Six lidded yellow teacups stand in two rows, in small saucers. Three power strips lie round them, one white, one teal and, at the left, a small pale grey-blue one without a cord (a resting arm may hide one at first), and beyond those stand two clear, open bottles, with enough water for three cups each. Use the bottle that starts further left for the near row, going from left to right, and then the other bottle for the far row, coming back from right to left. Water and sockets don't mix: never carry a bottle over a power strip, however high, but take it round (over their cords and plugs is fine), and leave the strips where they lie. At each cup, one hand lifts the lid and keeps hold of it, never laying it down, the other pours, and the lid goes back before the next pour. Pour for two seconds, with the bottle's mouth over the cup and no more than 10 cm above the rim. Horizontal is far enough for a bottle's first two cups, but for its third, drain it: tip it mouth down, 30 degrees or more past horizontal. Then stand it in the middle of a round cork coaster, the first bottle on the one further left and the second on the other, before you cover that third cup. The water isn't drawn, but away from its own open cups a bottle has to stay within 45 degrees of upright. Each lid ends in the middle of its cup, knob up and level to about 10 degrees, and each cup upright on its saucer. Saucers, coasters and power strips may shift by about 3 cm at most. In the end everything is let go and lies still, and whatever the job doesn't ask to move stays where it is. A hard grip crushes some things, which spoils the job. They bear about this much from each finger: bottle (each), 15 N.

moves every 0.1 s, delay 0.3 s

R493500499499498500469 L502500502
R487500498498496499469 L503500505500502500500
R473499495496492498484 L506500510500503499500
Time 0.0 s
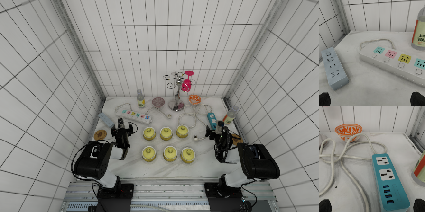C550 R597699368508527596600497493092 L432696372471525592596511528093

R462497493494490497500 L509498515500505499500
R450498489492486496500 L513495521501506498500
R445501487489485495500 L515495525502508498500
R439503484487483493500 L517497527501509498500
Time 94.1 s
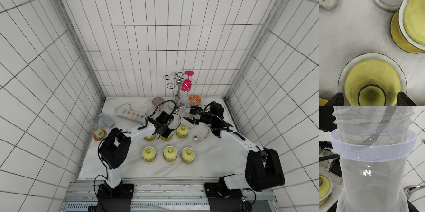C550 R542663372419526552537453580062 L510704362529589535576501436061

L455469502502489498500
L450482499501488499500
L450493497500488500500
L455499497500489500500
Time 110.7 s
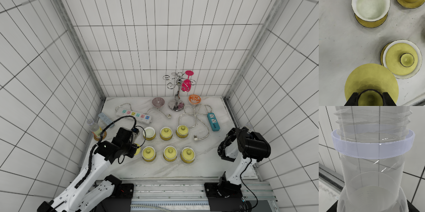C550 R642697356584509553553502415068 L461685325520589542590501456028

R499494501
R499494501
R499495500
R499496498501501500500
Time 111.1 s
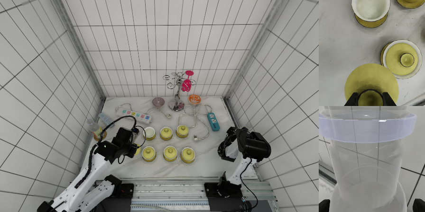C550 R642699356584512553553500415091 L461685325520589542590501456028

R494500493499502502500
R490504488496503503500
R480505479492504505500 L504501509
R475506473489505506500 L509502518
R467500467489504506500 L521503543
R464497463488504506500 L531504563503500499500
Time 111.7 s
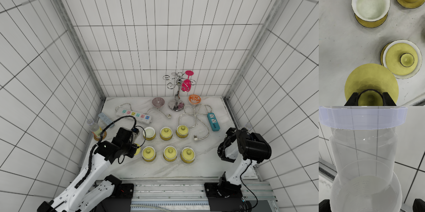C550 R640700354584514552552499415091 L461685325520589542590501456028

R465496464489502506500 L539506581504499498500
R469498466489500505500 L542507588506499497500
R476504469487498505500 L536505576507499497500
R479505472487496505500 L529506560507500497500
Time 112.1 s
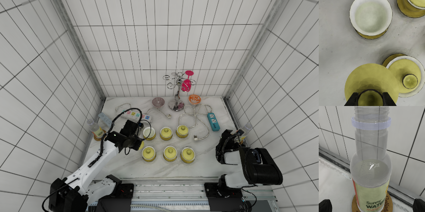C550 R628695347582521553554500416091 L467689337518591537590501456028

R483502476489495506500 L516510534505500498500
R484497481492494506500 L508515519504500498500
R485494486494494506500 L504519509
R485495490495493506500 L501523504
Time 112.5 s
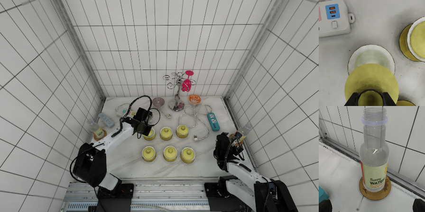C550 R618692340577529558560501420091 L478693359519590540590501456028

R487494493496494506500 L500526500
R488492495497494506500 L499525499
R490491497499495506500 L500520499
R491490498500496505500 L500517499
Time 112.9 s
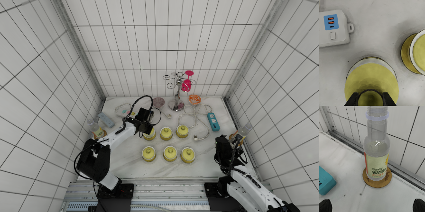C550 R614690336571535562565503424091 L480697363521588543590501456028

R493491499500497504500 L499514499
R495490500501498502500 L498513498
R497491501 L498512497
R497491501 L498511496
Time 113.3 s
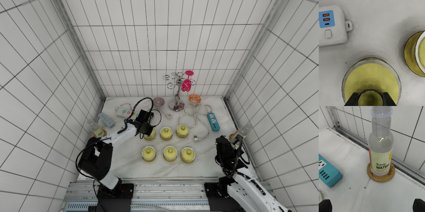C550 R611688335566539565568507427091 L481701363521588544590501456028

R498491501 L498511495497500502500
R498491502 L497511495497500502500
R498490502 L497511495497500501500
R498490502 L497509495
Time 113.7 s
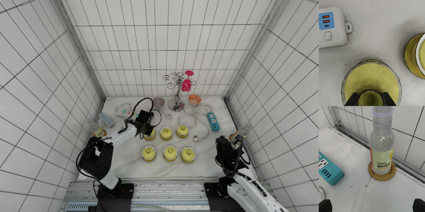C550 R610688334565540565568507427091 L481701364521587544590501456028

R498492502 L499506496
R499495500 L499503499
hold
hold
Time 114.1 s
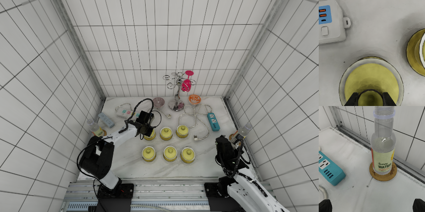C550 R610687335564540565569508428091 L480703363520588543590501456028

hold
hold
L499500500500500501519
L499500500500500501519
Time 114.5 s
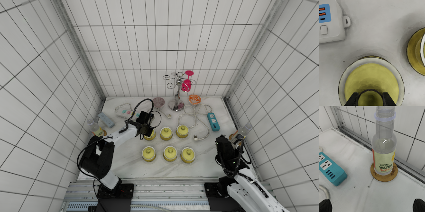C550 R610686335564539566569508428091 L480704363520588542590501456028

L500500500500500500512
hold
hold
hold
